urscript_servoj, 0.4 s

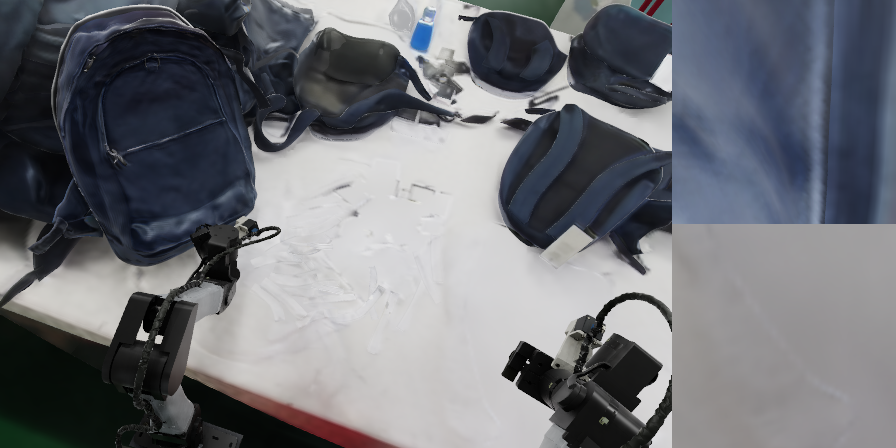R joints -28 77 98 -83 -7 -11, 257 -342 321, 48 -11 -87, -25 -97 -2, 93. L joints 7 101 42 31 -36 71, 421 377 117, 65 67 -37, -23 -29 -93, 10. Camera 2 1 1014, 51 7 -86, 28 -95 9
servoj([-0.4810, 1.3364, 1.7084, -1.4456, -0.1234, -0.1897]) # right
rq_move(0) # right
servoj([0.1149, 1.7597, 0.7381, 0.5442, -0.6323, 1.2379]) # left
rq_move(229) # left

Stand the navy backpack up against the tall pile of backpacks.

servoj([0.1600, 1.9155, 0.7856, 0.6834, -0.6229, 1.2562]) # left
rq_move(255) # left
